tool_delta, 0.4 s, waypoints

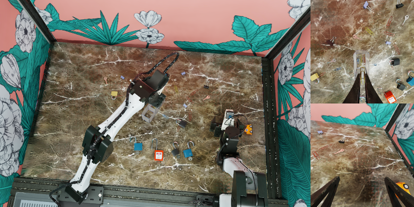R 332 1165 289, 19 52 83, 98 -11 -16, 97. L 8 1110 373, 20 96 21, 83 -5 -56, 9. Camera 1226, 0 95 30, 100 0 0

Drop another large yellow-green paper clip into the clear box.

R500500500500500500500 L507499488503506499495
